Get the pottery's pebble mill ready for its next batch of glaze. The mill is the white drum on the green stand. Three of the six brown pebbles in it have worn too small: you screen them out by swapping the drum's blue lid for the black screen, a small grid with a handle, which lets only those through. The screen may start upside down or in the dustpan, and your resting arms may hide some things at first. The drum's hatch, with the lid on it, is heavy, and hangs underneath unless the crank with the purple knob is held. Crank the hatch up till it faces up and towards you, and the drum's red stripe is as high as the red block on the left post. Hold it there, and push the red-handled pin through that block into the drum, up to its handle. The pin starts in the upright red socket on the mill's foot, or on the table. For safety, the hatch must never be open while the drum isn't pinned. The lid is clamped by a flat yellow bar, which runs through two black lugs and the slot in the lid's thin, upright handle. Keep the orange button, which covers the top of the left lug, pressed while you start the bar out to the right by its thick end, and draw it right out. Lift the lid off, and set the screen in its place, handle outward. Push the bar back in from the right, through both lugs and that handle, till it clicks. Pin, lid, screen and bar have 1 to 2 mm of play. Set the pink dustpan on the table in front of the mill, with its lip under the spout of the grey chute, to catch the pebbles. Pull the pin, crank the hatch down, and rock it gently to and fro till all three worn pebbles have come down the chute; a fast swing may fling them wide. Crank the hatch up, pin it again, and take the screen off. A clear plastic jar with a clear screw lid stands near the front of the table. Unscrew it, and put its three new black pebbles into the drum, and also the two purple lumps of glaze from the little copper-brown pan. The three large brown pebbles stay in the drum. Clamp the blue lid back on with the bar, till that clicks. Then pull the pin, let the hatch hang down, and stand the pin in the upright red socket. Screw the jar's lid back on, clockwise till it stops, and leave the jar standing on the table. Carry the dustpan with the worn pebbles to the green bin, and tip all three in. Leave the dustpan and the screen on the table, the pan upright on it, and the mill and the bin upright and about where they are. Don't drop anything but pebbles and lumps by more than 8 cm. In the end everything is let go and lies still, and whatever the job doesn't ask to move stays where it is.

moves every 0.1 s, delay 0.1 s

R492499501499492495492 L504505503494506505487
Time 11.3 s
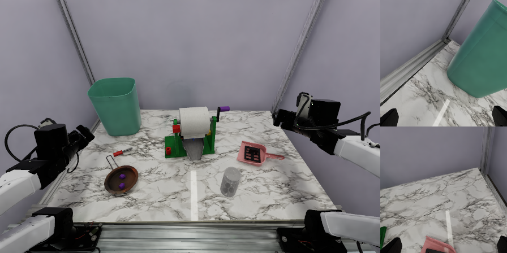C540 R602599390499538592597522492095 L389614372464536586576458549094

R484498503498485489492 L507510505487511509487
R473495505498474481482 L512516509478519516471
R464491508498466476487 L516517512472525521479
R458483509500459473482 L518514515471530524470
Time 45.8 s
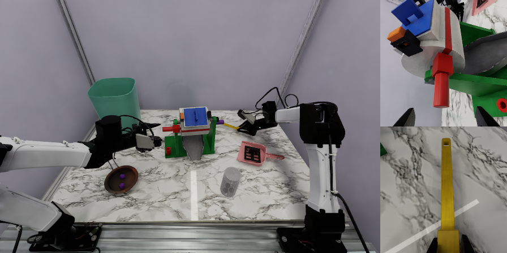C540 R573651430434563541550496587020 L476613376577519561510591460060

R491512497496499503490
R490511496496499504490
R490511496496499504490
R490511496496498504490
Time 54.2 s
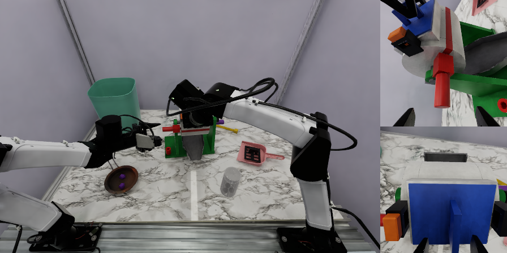C540 R508595379494566574599495512040 L476613376577519561510591460060

R504495514503499504500
R504495510502499503500
R503496506
R502492502501498503480
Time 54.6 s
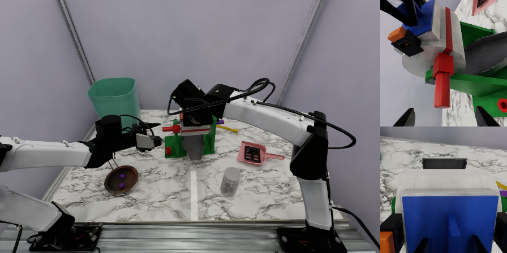C540 R508596382494565576599497511040 L476613376577519561510591460060

R502492501501498503480
R503492501501498502487
R504493501
R504492500
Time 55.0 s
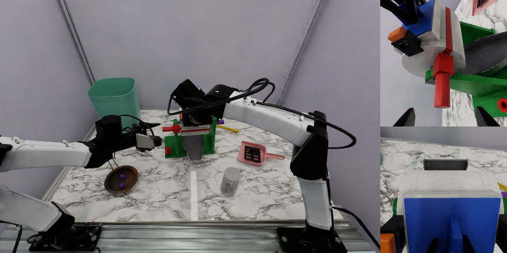C540 R508596382493565576599497512020 L476613376577519561510591460060

R504491501
R502492500501500502480
R500497500500500501480
R499503500499500500491
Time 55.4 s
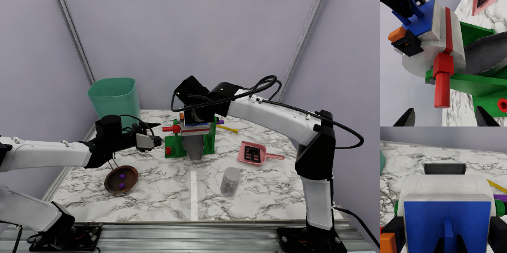C540 R509593383490564576599499513008 L476613376577519561510591460060

R500504500499501499495
R500504500499501499495
R500504500499501499495
R500504500
R500504500
R501499497
R501494493
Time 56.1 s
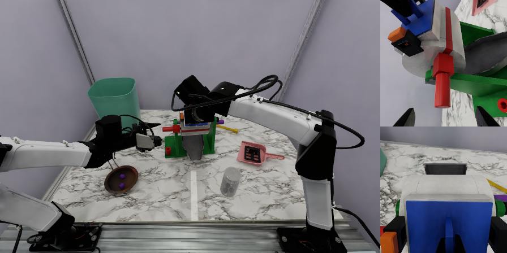C540 R509593382490564576599500514006 L476613376577519561510591460060

R502486487
R502480483
R502480483
R502483484
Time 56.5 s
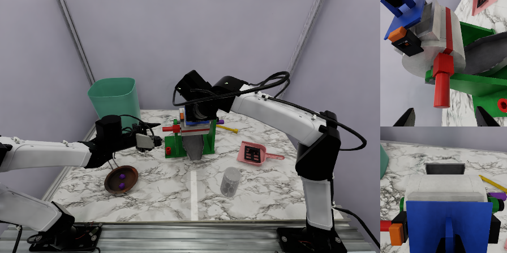C540 R510588380489565575599501514006 L476613376577519561510591460060

R501492489501502498495
R500500494501502497495
R499503498502502497495
R497502500502501498495
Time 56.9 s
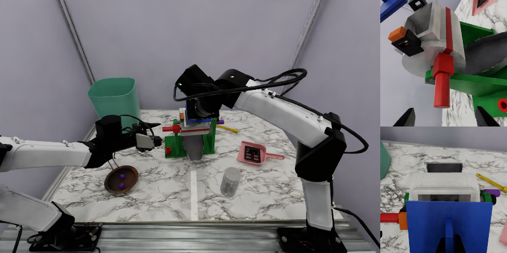C540 R511585376490566575599500514006 L476613376577519561510591460060

R496500500503501499495
R496499500503501500495
R496499500
R496499500
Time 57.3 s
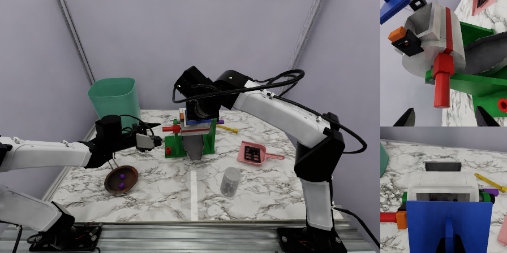C540 R511585376491565575599499513006 L476613376577519561510591460060

R497500502
R498500502
R498499502
hold
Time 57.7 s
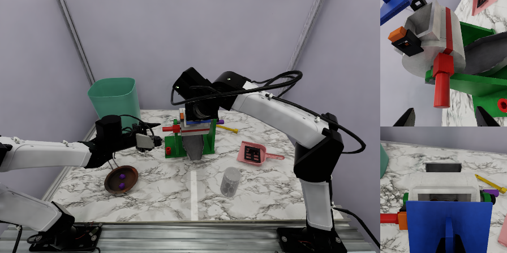C540 R510585376491564576599498513006 L476613376577519561510591460060

hold
hold
hold
hold
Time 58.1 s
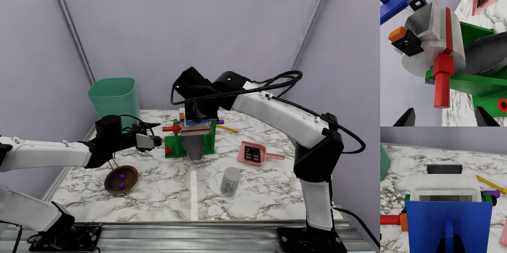C540 R510585376491564576599499512006 L476613376577519561510591460060

R515503493497500499495
R529506487495501499495
R553508477491501499495
R570498470490502503495
R579495468488502507495
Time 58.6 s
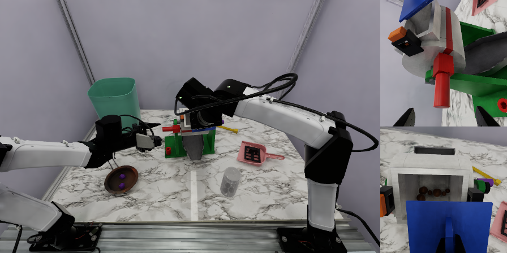C540 R518593372497569572599492512006 L476613376577519561510591460060

R581501470486503507495
R576519472482502505495
R571535472479501503495
R569544471476500501495
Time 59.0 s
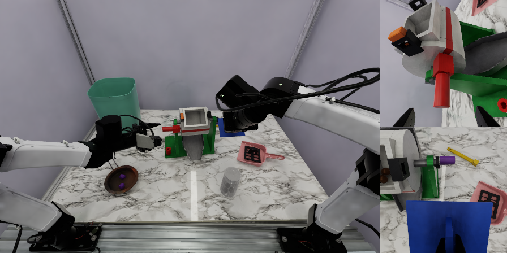C540 R544593365498577564600498506006 L476613376577519561510591460060

R568544470476499501495
R562545469476497501495
R558551467476496501495
R540565469477495501495
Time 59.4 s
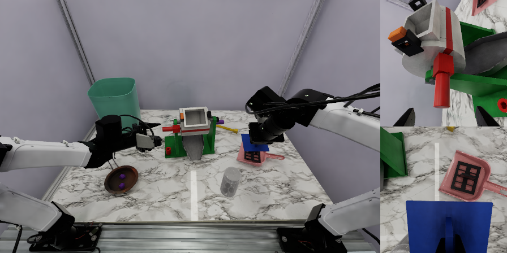C540 R568607360502588548600498499006 L476613376577519561510591460060

R523575473478494502495
R503576480482493503495
R492572487486494505495
R488559494492496506495
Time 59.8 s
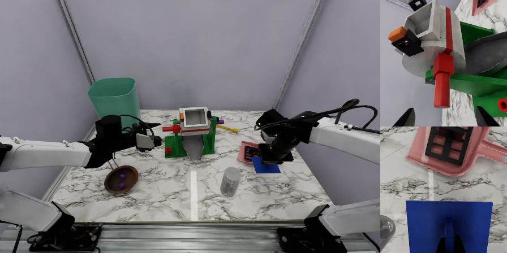C540 R578630352506596528600494500006 L476613376577519561510591460060

R489550498495497506495
R491538500497497506495
R492531500498498505495
R494525499498498504495
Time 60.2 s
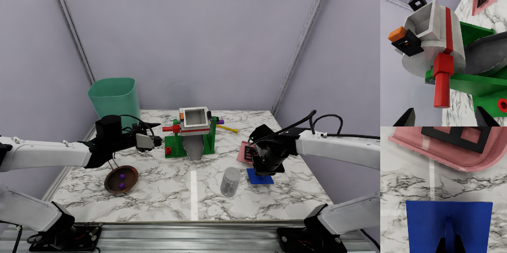C540 R577645352504597524600495501006 L476613376577519561510591460060

R496521497498498504495
R497518496497498503495
R497517495497498503495
R498513494496498503495
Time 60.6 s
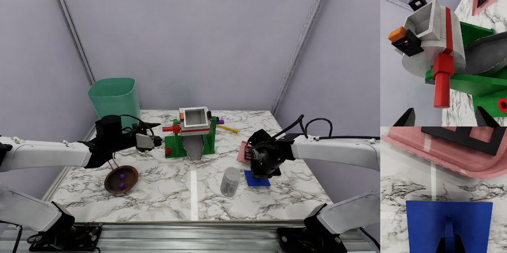C540 R576650353503597526600497501006 L476613376577519561510591460060

R499509492496498502495
R499508492495498502495
R500508490495498502495
R500508490494498502495
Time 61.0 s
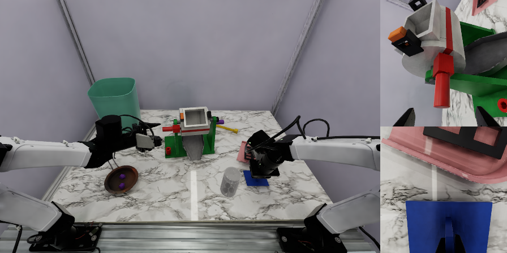C540 R576651354502596527600498501006 L476613376577519561510591460060

R501508490494498501495
R501507490495498501495
R501507490495497500495
R501507490495498500495
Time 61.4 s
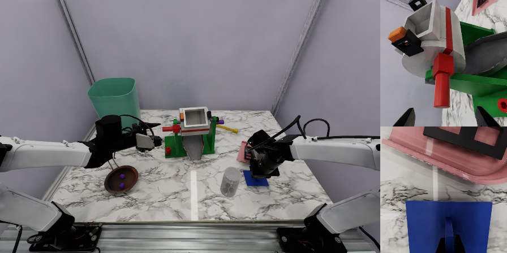C540 R576651354501596526600499501006 L476613376577519561510591460060

R501507490495498500495
R501503495498499500495
R500500499500500500495
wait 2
R500500499499500501514
R499500499499500501514
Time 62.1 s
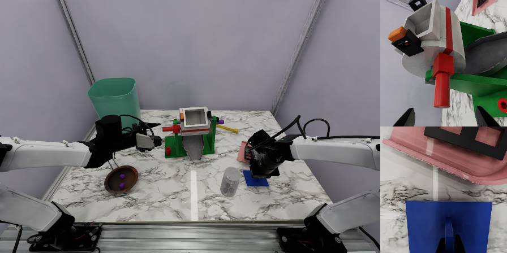C540 R576651354501597526600499501006 L476613376577519561510591460060

R499500499499500501513
hold
hold
hold
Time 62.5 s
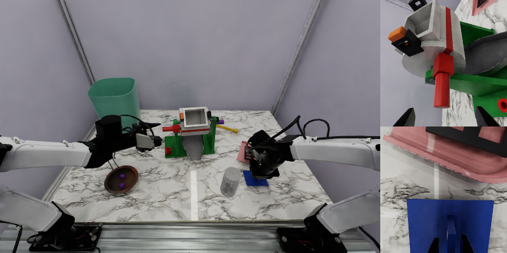C540 R575652353500597525600500502019 L476613376577519561510591460060

R501498501501500500519
R501498501501500500519
R501499501500500500513
R500499501
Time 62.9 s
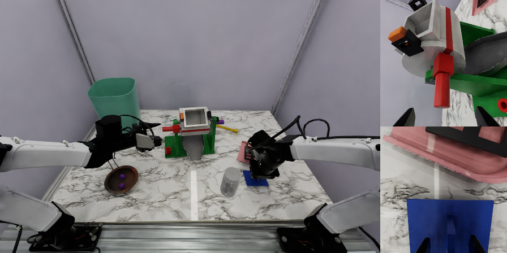C540 R575652353500597525600500502037 L476613376577519561510591460060

R500499500
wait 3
R500492500
R500486500501500499500
R500476499
R498466501
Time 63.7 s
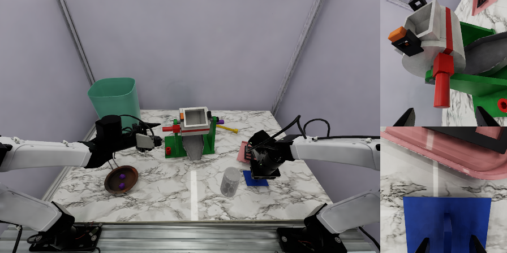C540 R576651352501597524600499502038 L476613376577519561510591460060

R500457506502496500500
R502453508500491499500
R507466517497479497500
R511481524494468495500
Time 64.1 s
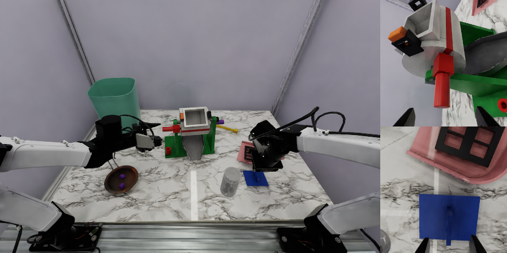C540 R575640355499597526600500506038 L476613376577519561510591460060

R513495529492458495500
R510502531491452495500
R506500533493448498500
R504497535496447500500
